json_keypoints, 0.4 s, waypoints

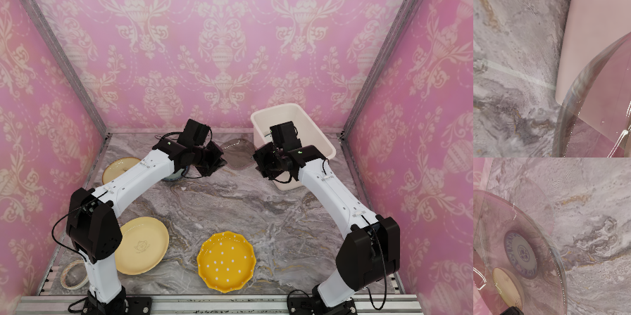R 394 -115 225, 50 45 -74, -58 -46 -67, 34. L 414 -5 200, 39 -56 -73, 42 -60 68, 4. Camera -109 -46 883, 62 0 -78, 0 -100 0
{"right": {"points": [334.1, -168.6, 313.8, 410.3, -102.4, 243.5, 378.7, -127.1, 206.9]}, "left": {"points": [366.8, 62.3, 287.3, 418.6, -12.2, 208.0, 408.7, 1.9, 191.7]}}

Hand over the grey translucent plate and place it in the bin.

{"right": {"points": [345.6, -156.2, 290.1, 421.2, -89.8, 219.1, 388.5, -114.6, 182.4]}, "left": {"points": [366.8, 62.3, 287.3, 417.9, -11.1, 206.7, 409.5, 0.8, 193.0]}}
